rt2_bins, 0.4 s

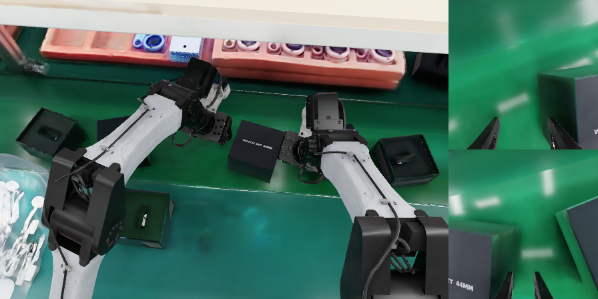R 454 -166 51, 38 18 -91, -15 -96 -25, 24. L 499 8 45, 25 -35 -90, -34 -91 26, 52. Camera 85 -41 769, 45 4 -89, 9 -100 0

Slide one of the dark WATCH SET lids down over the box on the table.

0 126 136 121 128 131 129 193 124 123 122 128 132 128 114
